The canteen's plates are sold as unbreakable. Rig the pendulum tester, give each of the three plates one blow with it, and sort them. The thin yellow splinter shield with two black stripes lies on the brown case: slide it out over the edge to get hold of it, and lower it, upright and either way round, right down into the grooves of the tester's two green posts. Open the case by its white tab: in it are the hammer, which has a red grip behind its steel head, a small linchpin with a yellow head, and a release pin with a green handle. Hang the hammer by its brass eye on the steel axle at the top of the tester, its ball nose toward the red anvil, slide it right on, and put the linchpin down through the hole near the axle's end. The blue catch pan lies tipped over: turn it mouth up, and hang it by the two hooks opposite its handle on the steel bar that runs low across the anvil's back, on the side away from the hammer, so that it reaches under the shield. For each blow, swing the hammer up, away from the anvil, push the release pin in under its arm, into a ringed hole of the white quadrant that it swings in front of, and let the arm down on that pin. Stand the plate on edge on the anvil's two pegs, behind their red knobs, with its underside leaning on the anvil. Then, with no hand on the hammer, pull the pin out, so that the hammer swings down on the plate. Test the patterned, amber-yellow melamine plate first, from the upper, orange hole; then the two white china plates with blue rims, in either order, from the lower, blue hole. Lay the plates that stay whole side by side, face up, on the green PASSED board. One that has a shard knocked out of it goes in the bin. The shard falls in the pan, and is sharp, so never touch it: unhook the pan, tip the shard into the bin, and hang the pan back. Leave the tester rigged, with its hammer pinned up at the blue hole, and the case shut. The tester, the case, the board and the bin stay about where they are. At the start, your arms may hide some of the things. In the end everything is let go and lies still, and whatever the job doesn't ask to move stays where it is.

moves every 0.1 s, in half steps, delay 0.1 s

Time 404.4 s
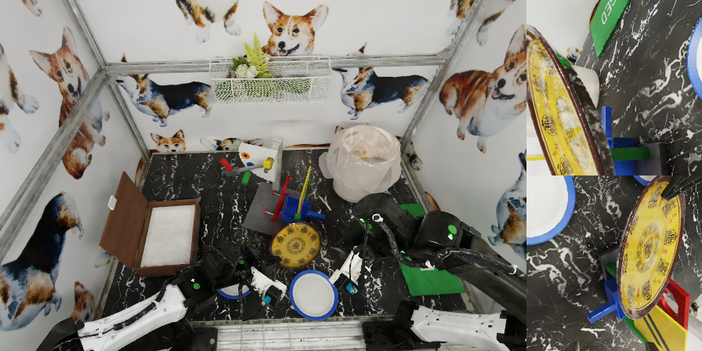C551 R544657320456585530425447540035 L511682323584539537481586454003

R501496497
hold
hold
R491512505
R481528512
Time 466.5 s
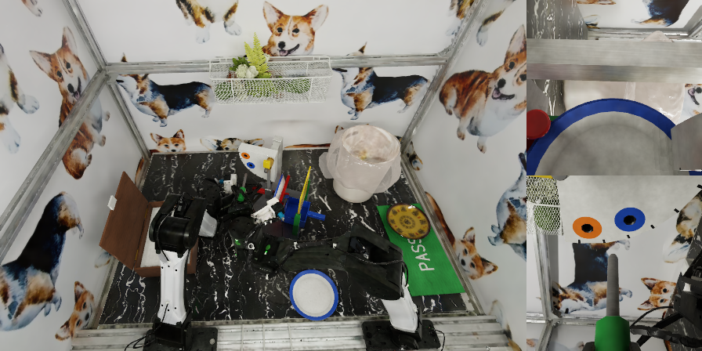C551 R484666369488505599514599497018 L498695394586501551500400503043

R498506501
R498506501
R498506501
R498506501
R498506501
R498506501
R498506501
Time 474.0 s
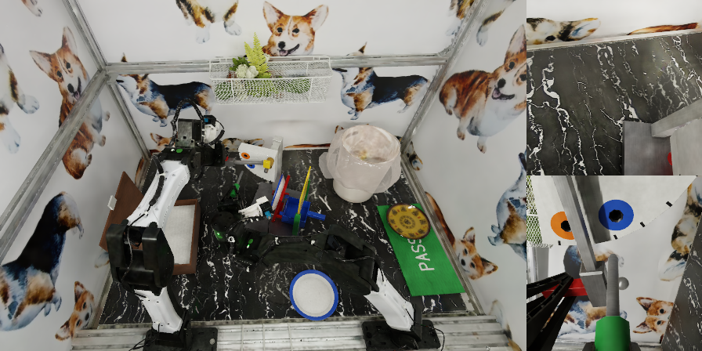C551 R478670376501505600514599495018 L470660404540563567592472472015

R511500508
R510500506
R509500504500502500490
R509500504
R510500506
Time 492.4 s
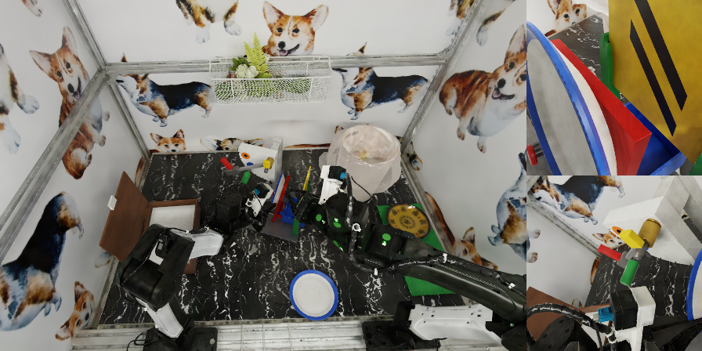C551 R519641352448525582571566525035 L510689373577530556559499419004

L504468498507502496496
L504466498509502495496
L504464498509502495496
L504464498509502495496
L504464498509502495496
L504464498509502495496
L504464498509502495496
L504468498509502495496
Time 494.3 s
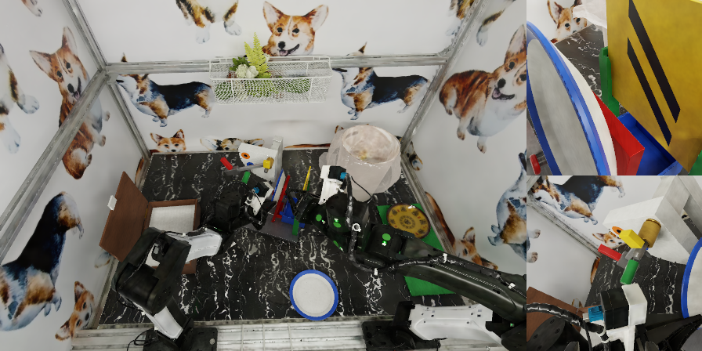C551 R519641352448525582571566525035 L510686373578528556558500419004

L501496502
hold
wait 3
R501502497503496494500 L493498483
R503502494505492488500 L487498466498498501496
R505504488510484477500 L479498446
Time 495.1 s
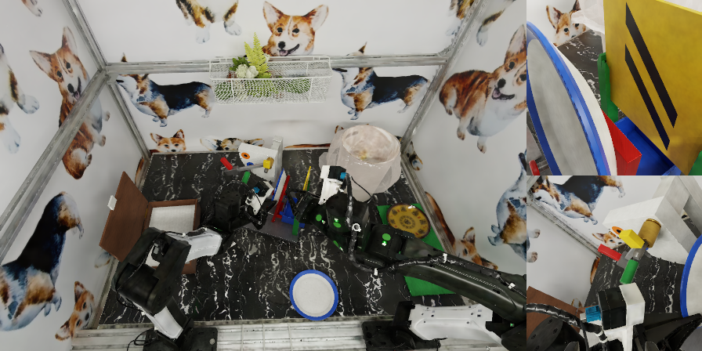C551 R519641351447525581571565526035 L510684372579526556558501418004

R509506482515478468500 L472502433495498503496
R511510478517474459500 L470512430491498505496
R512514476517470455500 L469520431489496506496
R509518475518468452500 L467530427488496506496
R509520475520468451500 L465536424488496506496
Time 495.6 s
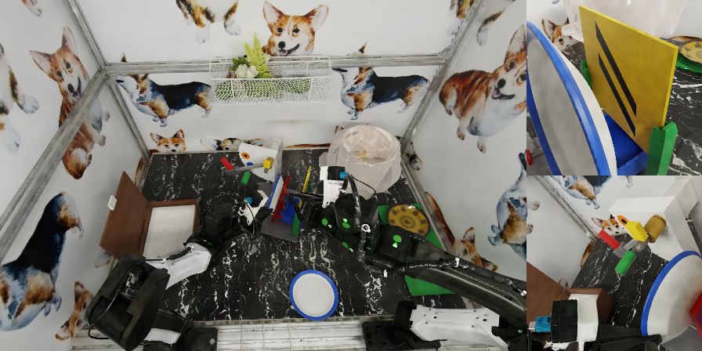C551 R522641348442528576578547542035 L506679359580523555556502417004

R509520473521466453500 L464538422489494506496
R510518472521466453500 L464540422489494506496
R510518472521466453500 L468540429491496509496
R510520472521466453500 L469542440490496512496
R510518472522466455500 L471544449492500520496
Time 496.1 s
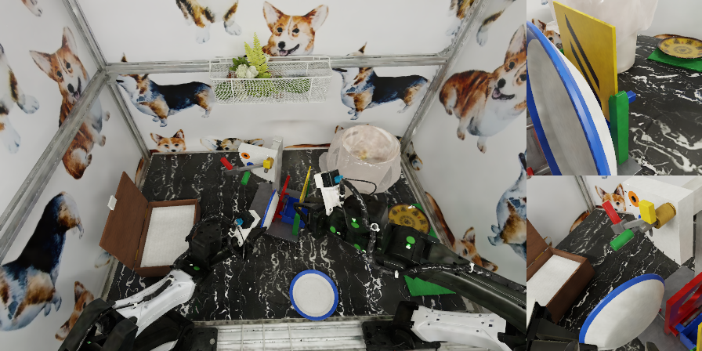C551 R524644343437536569577519561035 L501678344581521555555503417004

R513512473523466457500 L472552454492504529496
R513508473523464457500 L473556453497510538496
R513504473522464459500 L476560449502514542496
R511502474522462459500 L482556448509520543496
R511496474523462461500 L489548449517524541496
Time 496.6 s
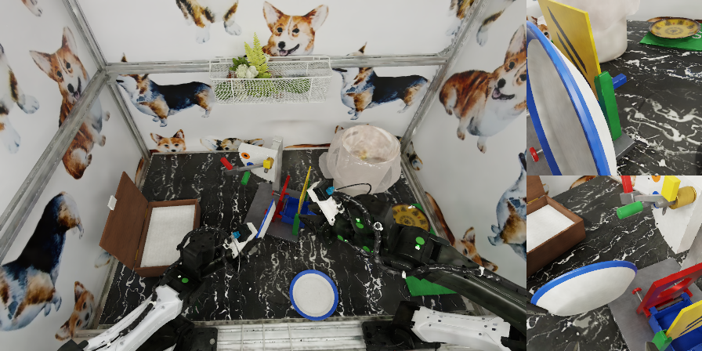C551 R527648339435545561565492575035 L497679336581528552549516415004

R513494473524462463500 L498540454524528537496
R512496471524462463500 L506532459529528534496
R515498472524462463500 L512528467532528531496
R515498472523462461500 L515524472535528529496
R516498474524462463500 L516522478539526527496
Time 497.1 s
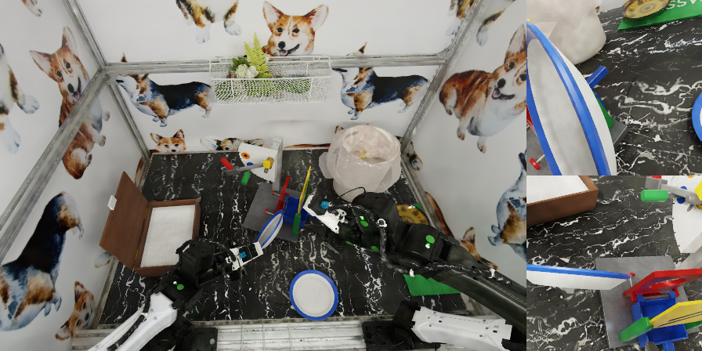C551 R530650335435554554543468584035 L499680329583532545530541414004

R516498474522460464500 L517520480540526524496
R517502473522460464500 L521518480542524524496
R517502473521460462500 L523516484543524523496
R517502471522458464500 L524516485542522525496
R517502471520458465500 L520520492541516526496
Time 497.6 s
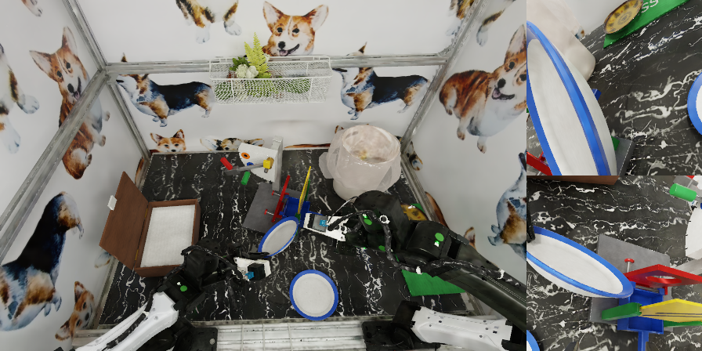C551 R533651331437562547515450585035 L504680325587531538510565424004

R517506473519458463500 L517516493538512525496
R517508473519458463500 L513510500534508523496
R518508475517458464500 L513506504532506522496
R517510473517458464500 L513504507529504521496
R517510473517458464500 L514506506527504522496
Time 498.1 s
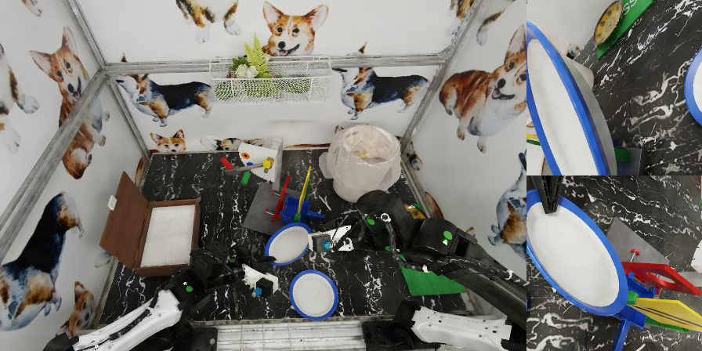C551 R537652327441569541483440578035 L509681322587534535494579439004

R517510473517458464500 L513508507525504523496
R520510474516458465500 L510512506524504524496
R520512474515456463500 L507514505521502523496
R520510474515456463500 L503520505512500519496
R518510475514458466500 L497522506506496515496
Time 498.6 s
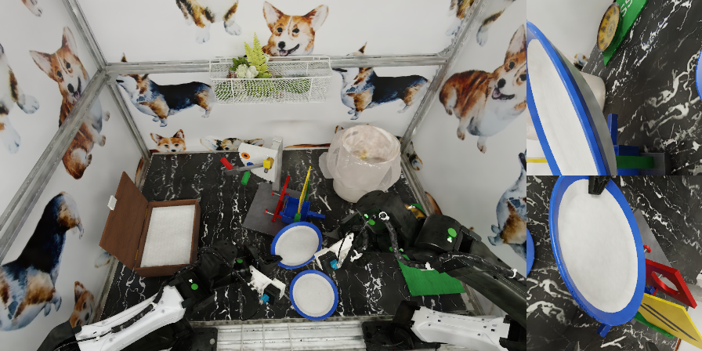C551 R540654324447577536454439564035 L512679322587535535484587453004

R516508478510466472500 L493522508501494511496
R517508480509470475500 L492520506498494510496
R515506481509470475500 L493518504497496508496
R515504481510472477500 L495518503497496508496
R514504484509474478500 L495518503497496508496
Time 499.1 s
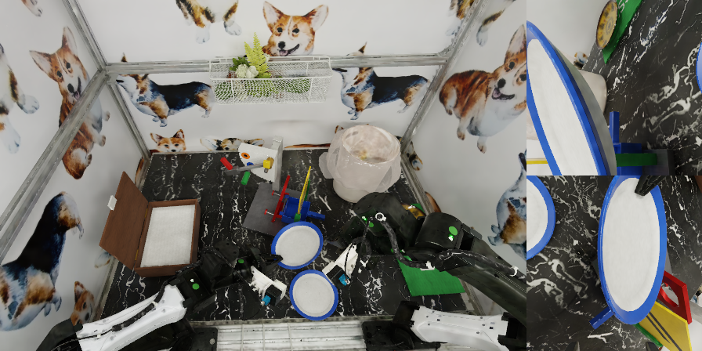C551 R543656321452582532435443549035 L512680323586536537483587455004

R515504485508476480500 L495518503497496508496
R511502490503484485500 L495518503497496508496
R507500492502488490500 L495518503497496508496
R503498494501492493500 L495516503497496506496
R503498494499494494500 L495516503497498506496
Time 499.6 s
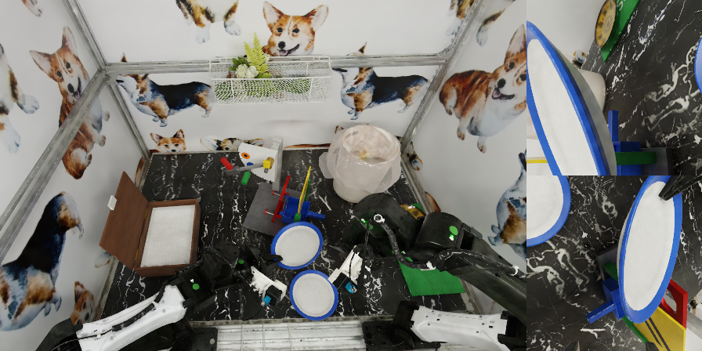C551 R544657320455584531427446541035 L512680323585537537482587455004

R502496495 L495514503497498506496
R502496495 L496514502497498506496
R502496495 L498514501497498506496
R502498495 L496512502496498505496
R502498495 L496512502497498504496
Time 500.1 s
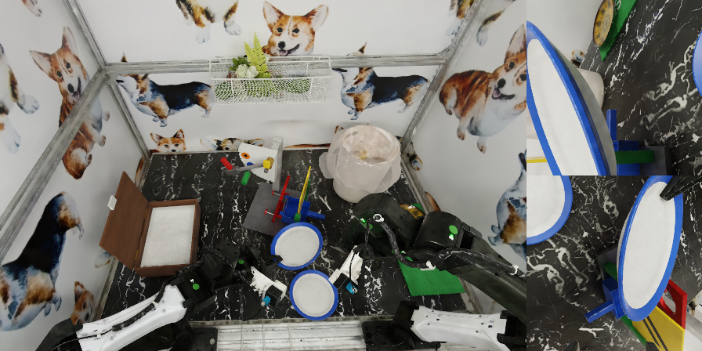C551 R544656320456584531426447541035 L512680323585537537482587454004

R502498495 L496512502
R502500495 L496512502
R502498495 L496510502
R500498496 L496512502
R500498496 L498512501
R500498496 L496510502
R500498496 L496512502
R500498496 L496512502
R500498496 L498512501
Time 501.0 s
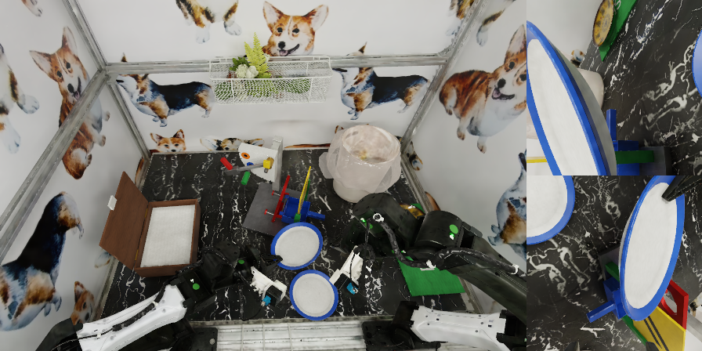C551 R544656320456585530425447540035 L512680323585537537482587454004

L498512501
L498512501
L498512501
L496510502
R488514504499502498500 L496510502
R474524507 L496510502
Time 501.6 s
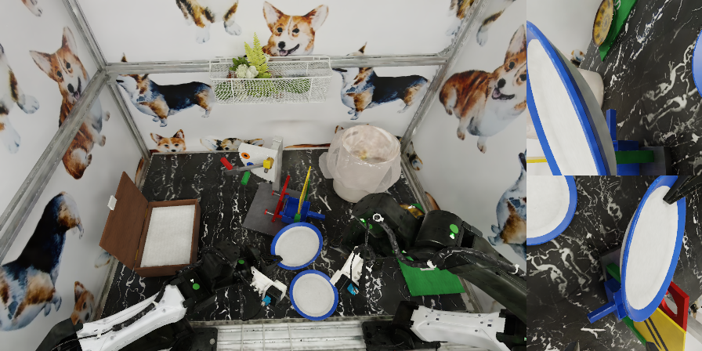C551 R544656319457585529424448540035 L512681323585537537482587454004

R463538510498504496500 L498510501
R460546514498506496500 L498510501
R470536516499508498500 L498510501
R477532516500508500500 L498510501
R481528515499508503500 L498512501
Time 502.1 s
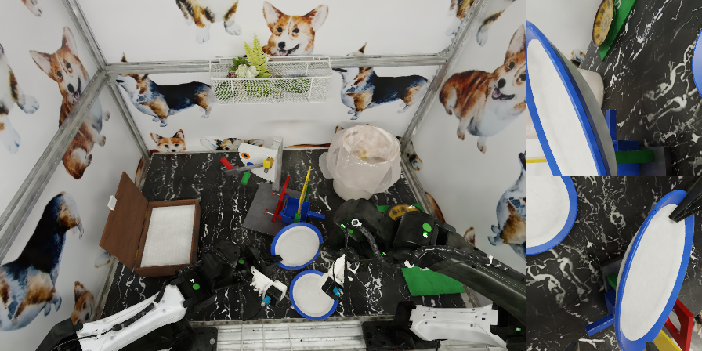C551 R538662320460587528422451540035 L512681323585537537482587454004

R483528511499506503500 L498510501
R485530510 L498508501
R487526509 L496506502
R488526511 L496508502
R489522510 L497506499
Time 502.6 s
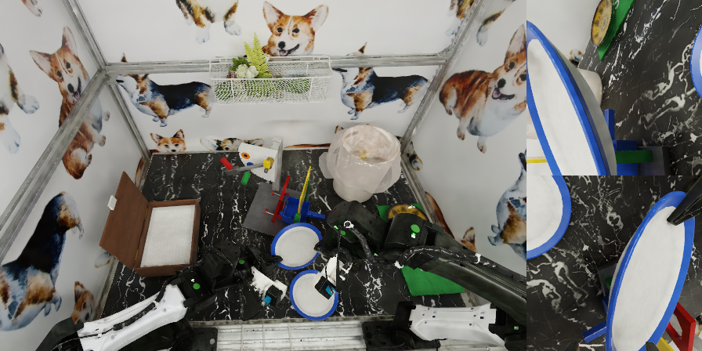C551 R536665322459587529423451540035 L512681323585538537481587454004

R491522509 L497508499
R493522508 L497508499
R493522508 L496508502
R493522508 L496508502
R495520507 L496506502
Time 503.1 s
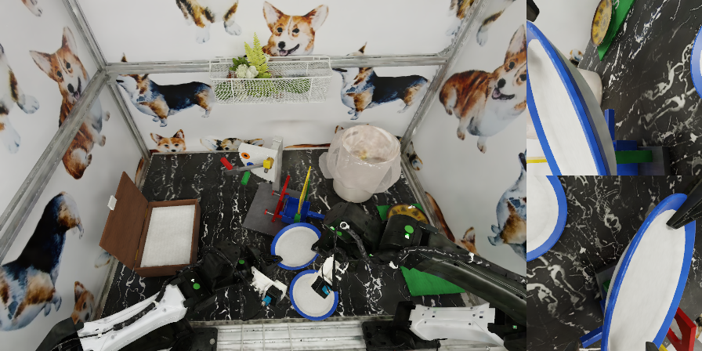C551 R535667323459587529423450540035 L512681323585538537481587454004

R497516506 L497506499
R500514504 L497508499
R500514504 L497508499
R500514504 L497508499
R500514504 L496508500
R502514504 L496506502
R502514504 L496506502
R502514504 L497506499
R502514504 L497508499
R502514504 L497506499
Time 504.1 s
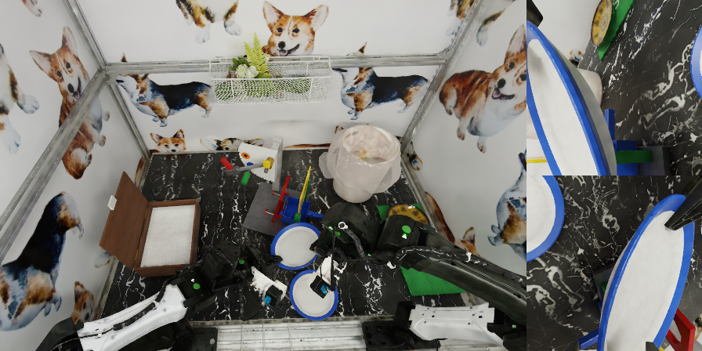C551 R534668323459586529423450540035 L512681323585538537481587454004

R502512504 L496508502
R499506503 L496508502
L496508500
L497506499
L497506499
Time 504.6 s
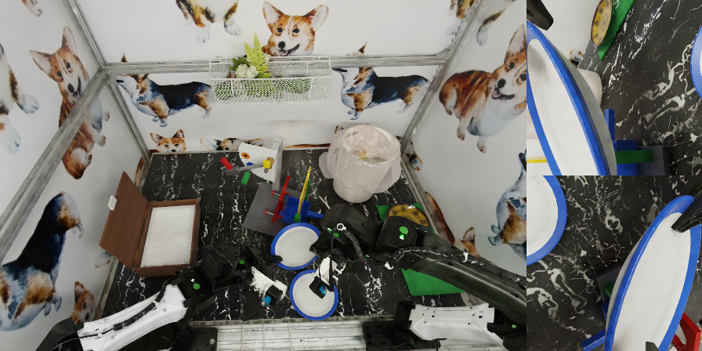C551 R534669323459587529424450541035 L512681323585538537481587454004

L497508499
R501506502 L496508500
R501510502 L496506502
R500508500500500500465 L496508502
R500504500500500500465 L497508499
R500498500501500502485 L497508499
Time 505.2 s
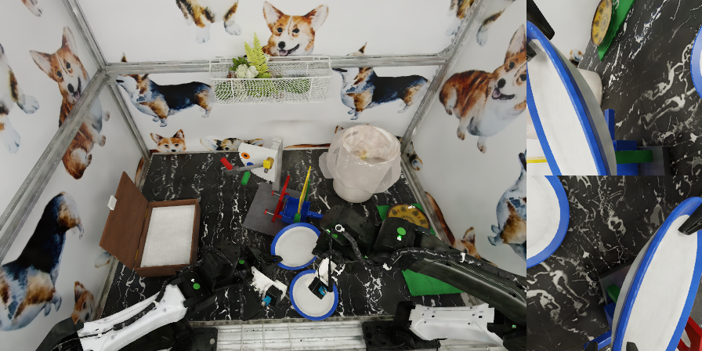C551 R534671323460587529424451543005 L512681323585538537481587454004

L497508499
L497508499
L497506499
L497508499
L497508499
L497506499
L497506499
L497506499
L499506498
L499506498
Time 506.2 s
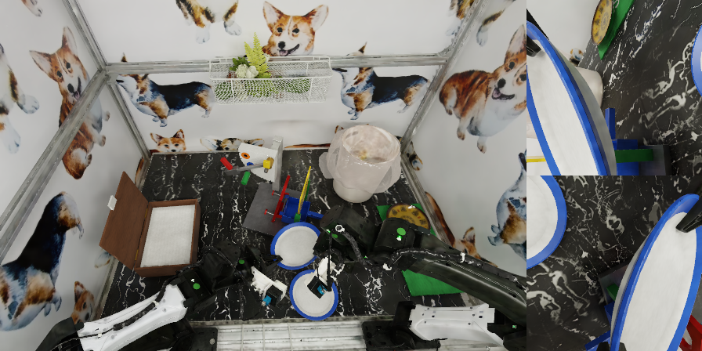C551 R534671323459587529425450543004 L512681323585538538481587455004

L499506498
L499508498
L498508496
L498508496
L498508496
L498508496
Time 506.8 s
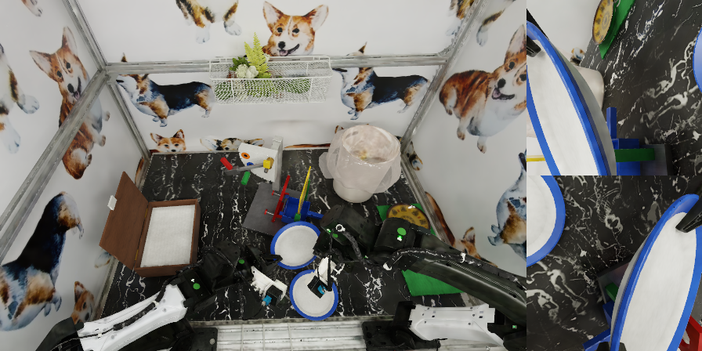C551 R534671323459586530425450542004 L512681323585537538481587455004

L498508496495500503536
L498508496495500503536
L498508496495500503525
R493500504497506504496 L498508496
R491498505497508504496 L498508496
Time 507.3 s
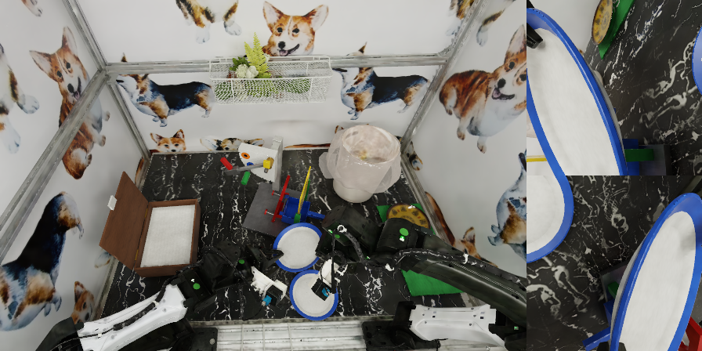C551 R536671323461587529422452539004 L512681323584538538481587454039

R491498505497506504496 L499506498
R491498505497506504496 L499504498
R492498506497508504496 L499504498
R489498506498506505496 L499504498
R489498506498506505496 L499506498
R489498506498506505496 L499504498
R489498506498506505496 L499504498
R489498506498506505496 L499504498
R489498506498506505496
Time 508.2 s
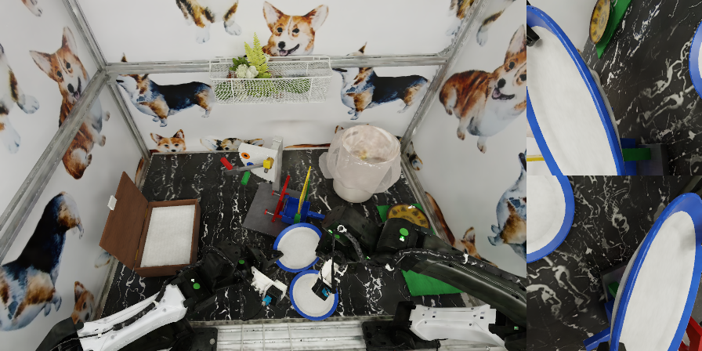C551 R536671323461587529422452539004 L511681323584539537481587454039

R491498505497506504496 L485496492
R493498504 L469490484
R507502501498510501496 L456482480
R519504497500516500496 L453486479
R540514495498530496496 L467504484497502506500
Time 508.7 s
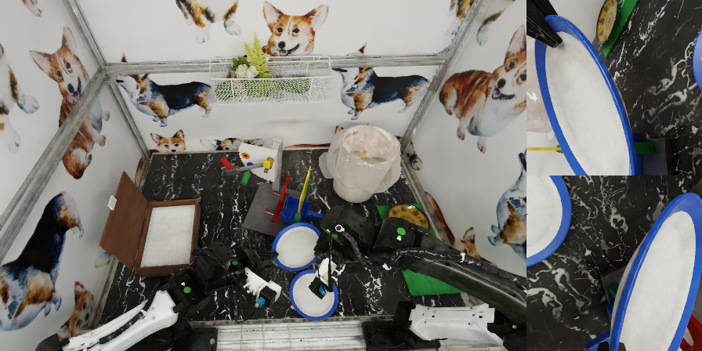C551 R535672323461587529424452544004 L506677321585535539484588454039

R560520494499542494496 L483516489496502509500
R573524493501550493496 L494518492497504508500
R580526494500554491496 L498514496499502507500
R583526500502556490496 L508522489500500509500
R582526502503558489496 L516534483502498512500
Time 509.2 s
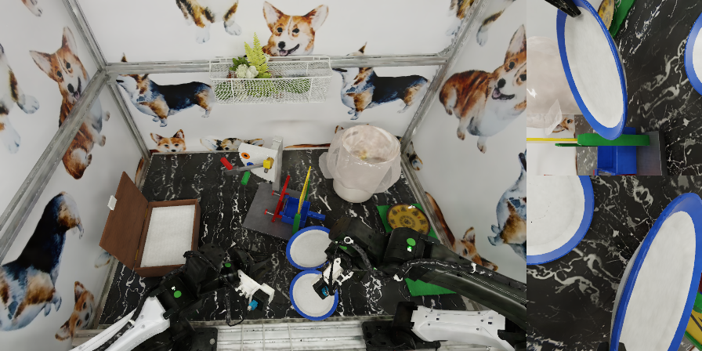C551 R546676322471589537438454563004 L504677319585538538482587453039

R581528505506558490496 L524548476502494517500
R582528507508558489496 L521558480501486520500
R582526511511558490496 L517566485501480520494
R580522515511558490496 L512568489504476521494
R578522516512558489496 L512564492507474519493
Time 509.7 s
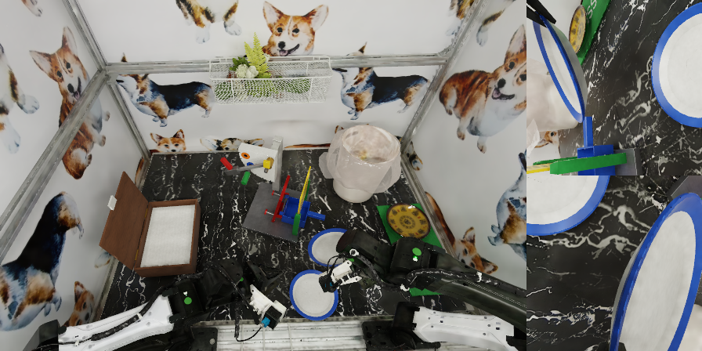C551 R559682322488589545460455580004 L511686310581548534470583453034

R579520518514560488496 L513562491509472518500
R580520519516560487496 L514560488511472517495
R583520520519560488496 L513560486512470514500
R583518520519560488496 L511556486514470513500
R583518520520558487496 L512548485516470510500
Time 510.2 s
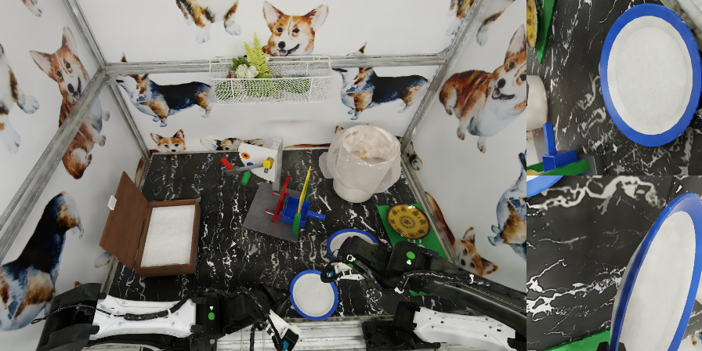C551 R569688324508586550487452587004 L516700301569559541459579454028

R580514519520558487496 L511538490516470505500
R581514517519556485496 L514526493516472501500
R580514515521556484496 L516516496514474497500
R582516514520556483496 L516516492514476497500
R581514512522556482496 L513518491514478497500
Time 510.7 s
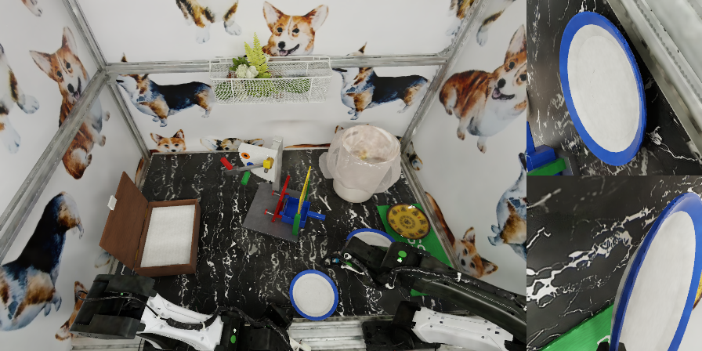C551 R581693327528582550515445582004 L519709295560562551457578456028

R578512511523554484496 L509522491517480498500
R575510510525552483496 L503512501513484495500
R575508510525552483496 L498500510511486494500
R573506510525552483496 L496492513508488494500
R570506509525550483496 L496492513509492495500
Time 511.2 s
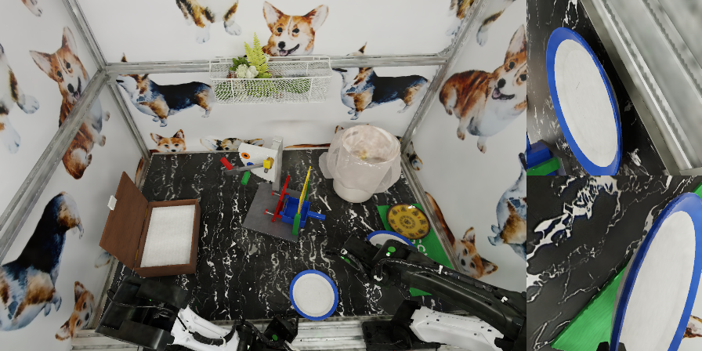C551 R592699328548577543539438568004 L521713292557560556459580457028

R565504507525544483496 L495494512507494496500
R562502506522542482496 L493496513508494498500
R558500508520538483496 L492498511508494498500
R557500506519536481496 L492498511507494501500
R557502506518536482496 L491498514507494501500
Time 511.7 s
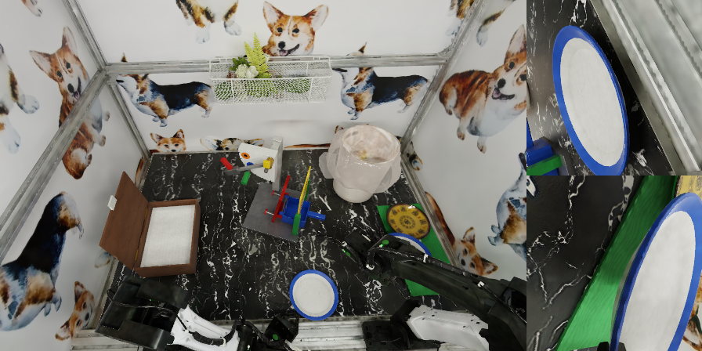C551 R601703329561572534555431547004 L522712292557559557460581456028

R556502504517534480496 L491498514507494501500
R555502505517534480496 L492500511507496501500
R555502505515534481496 L491500509507496501500
R555504505515534481496 L491500509507496501500
R555504505512534480496 L491500509507496501500
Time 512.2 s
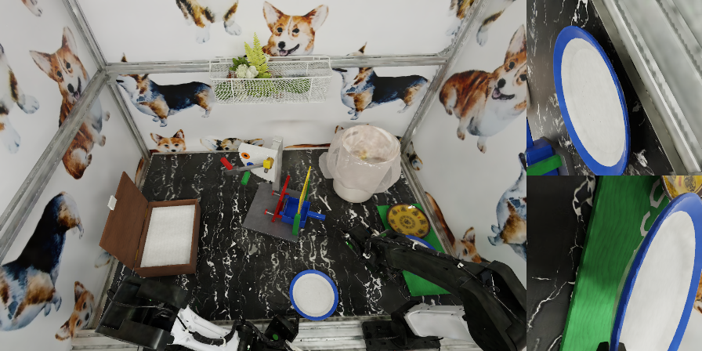C551 R608707330570568522563427527004 L522712292557559557460581456028

R544498502510522481496 L492500511507496501500
R538494500509518482496 L492500511507496501500
R537492501509516482496 L492500511507496501500
R539494498503516480496 L491500509507496501500
R538494496501514481496 L491500509507496501500
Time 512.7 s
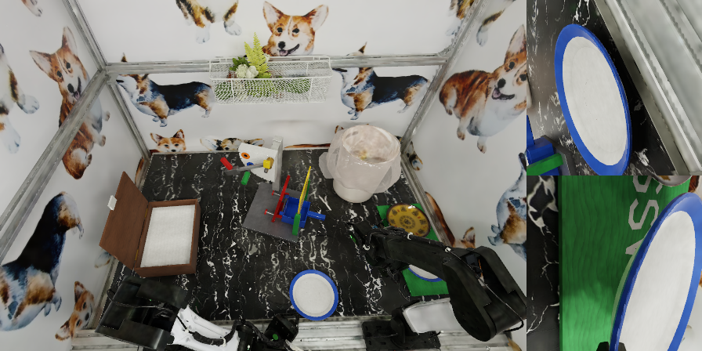C551 R613711331573566515565425513004 L522712293557559558461581457028

R530488498501508481496 L493502508505496502500
R529486496501508481496 L493502508505496502500
R531488495500508482496 L493502508505496502500
R536488495499510480496 L493502508505498502500
R531486495499508480496 L493502508505498502500
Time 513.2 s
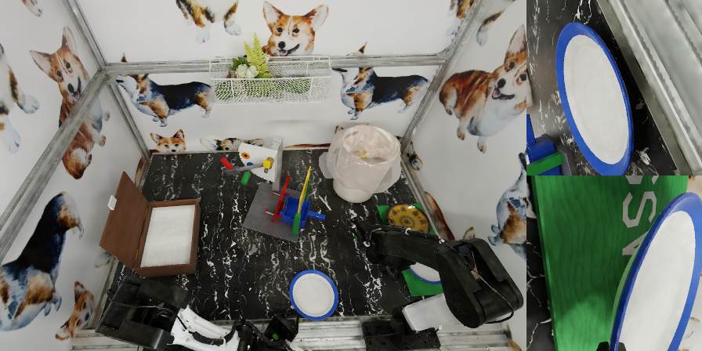C551 R615713332575566510565425506004 L522712293557558558461581457028

R525484496497504481496 L493502508505498502500
R521480496498500483496 L492502506505498502500
R521478496498500483496 L492502506505498502500
R520478494496498484496 L492502506
R520476494495498482496 L492504506
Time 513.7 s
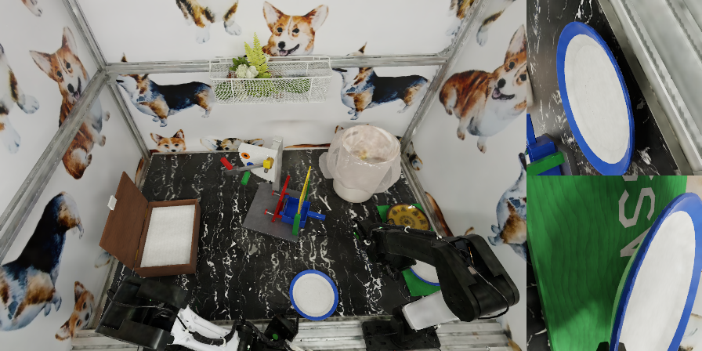C551 R616714332575565509565424503004 L522712293557558558461581457028

R520476494495498482496 L492504506
R520476494495498482496 L494504505
R520476494495498482496 L493504504
R520476494495498482496 L493504504
R520476494495498482496 L493506504
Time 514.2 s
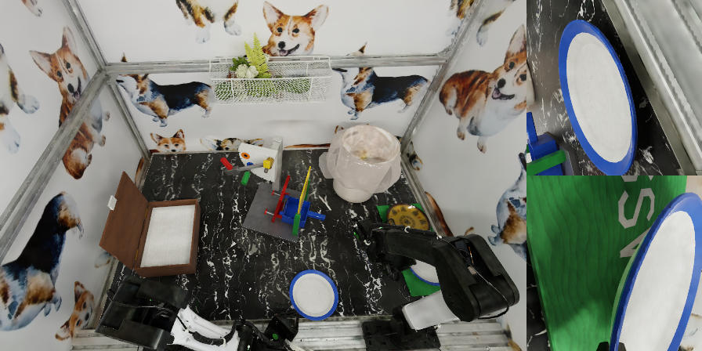C551 R616713332576565510565424503004 L522711293557557559462582457028

R519478493494498485496 L493506504
R515484494495500487496 L493506504
R509488495498500492496 L493506504
R505492497497500495496 L493506504
R504494498 L493506504
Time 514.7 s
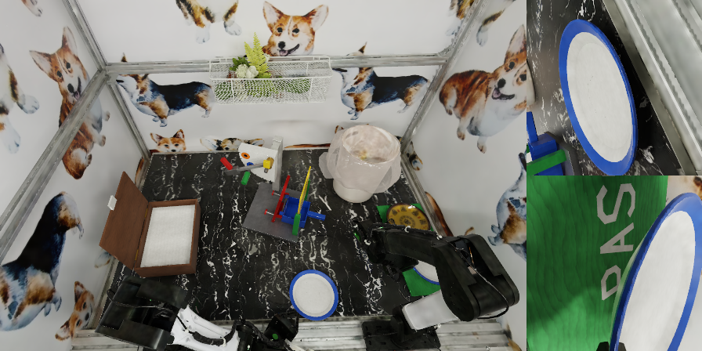C551 R618711331579561509561421504004 L522711293557557559462582457028

R503494501 L493506504
R503494501 L493506504
R503494501 L495504503
R503494501 L496502502
R503494501
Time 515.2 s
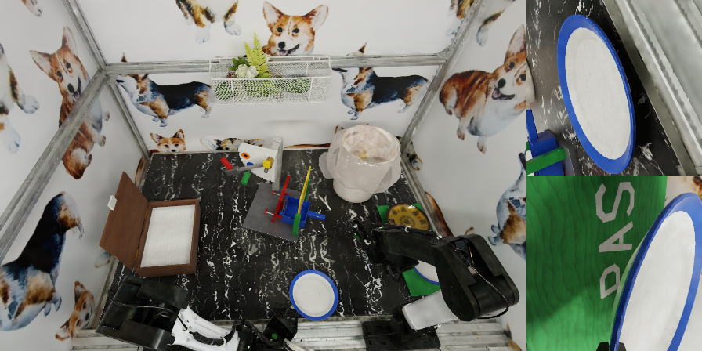C551 R618711331579561508560420505004 L521712294556557560461582458028

R503494501
R503496501
hold
hold
hold
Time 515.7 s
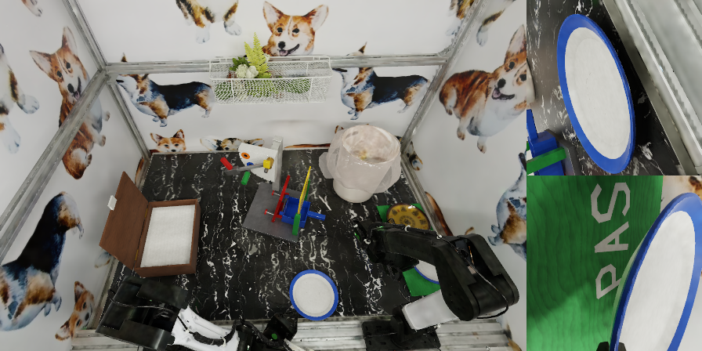C551 R619711331580560508559420505004 L521712294556557560461582458028

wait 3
R498514501503498501496 L507510505
R499524503 L513520511
R498526501 L514520511
R499530498504500500496 L515520512
R499528498 L520514508
R499526498505500502496 L521514505
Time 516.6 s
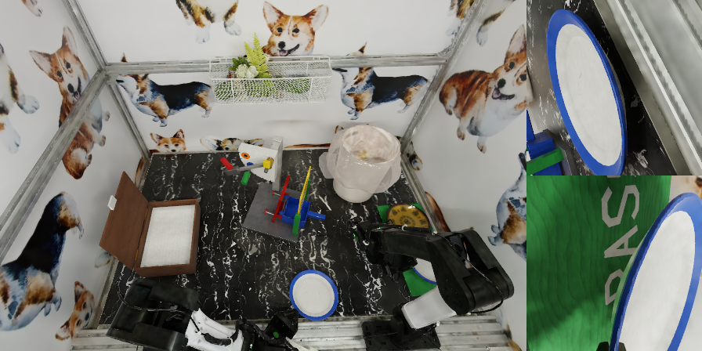C551 R619714331580559508559419505004 L522715296555557562460582460028

R498524501505498502496 L518516504
R498522501505498502496 L517514502495504498500
R497522499 L517514502495504498500
R499522498 L516512501495502498500
R498520496 L514512502495502498500
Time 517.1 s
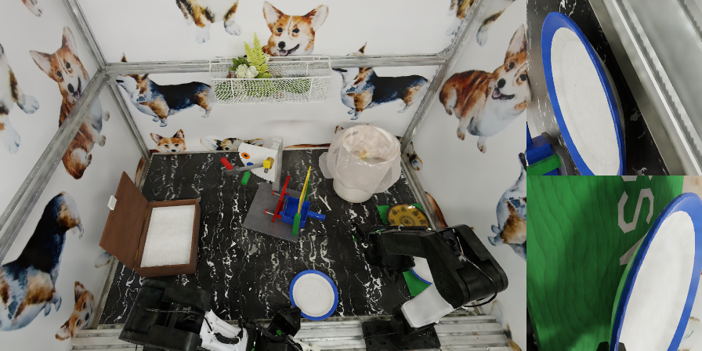C551 R618717332580559509559420503004 L524718298555556562460583460028

R498516496 L512508498494502497500
R498512496 L512504498494504497500
R500508496 L512502496494504497500
R500508496 L509504495
R499508494 L507506496
